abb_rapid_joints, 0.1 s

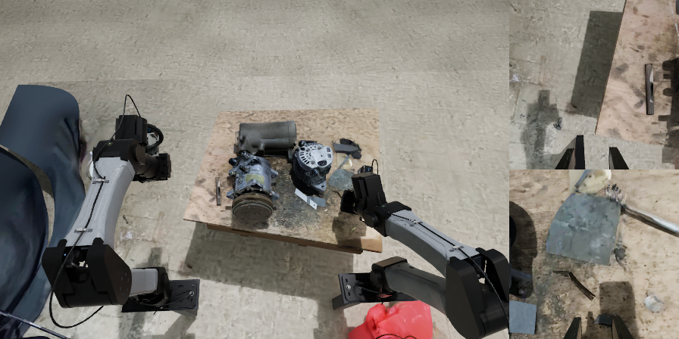R joints 15 64 23 -15 12 25, 263 -277 57, 58 -6 -81, -22 -97 -8, 24. L joints 1 78 70 -61 6 -2, 305 298 189, 36 -10 -93, 2 -99 11, 26. Camera -122 48 901, 51 -2 -86, -4 -100 0
T_ROB_R: MoveAbsJ [14.9,64.1,23.2,-15.1,12.0,25.3], vmax, fine, tool0;
T_ROB_R: g_MoveTo 24.2;
T_ROB_L: MoveAbsJ [1.0,78.2,70.0,-60.6,5.9,-2.2], vmax, fine, tool0;
T_ROB_L: g_MoveTo 25.9;

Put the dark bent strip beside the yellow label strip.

T_ROB_R: MoveAbsJ [12.0,65.6,22.7,-10.4,5.3,12.4], vmax, fine, tool0;
T_ROB_R: g_MoveTo 23.8;
T_ROB_L: MoveAbsJ [7.7,74.0,73.6,-64.6,5.8,6.2], vmax, fine, tool0;
T_ROB_L: g_MoveTo 26.1;
